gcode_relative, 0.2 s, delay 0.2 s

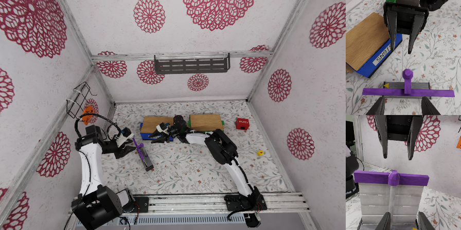R 300 186 171, -42 91 0, 90 42 12, 33. L 239 279 221, 40 -65 -65, -86 -51 -2, 45. Camera -115 52 888, 64 1 -77, -2 -100 -3

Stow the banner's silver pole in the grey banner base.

T1 G91 G1 X-0.3 Y0.0 Z0.0 A0.1 B-0.1 C0.1 S31.9
T2 G91 G1 X0.0 Y0.0 Z0.0 A0.0 B0.0 C0.0 S44.6
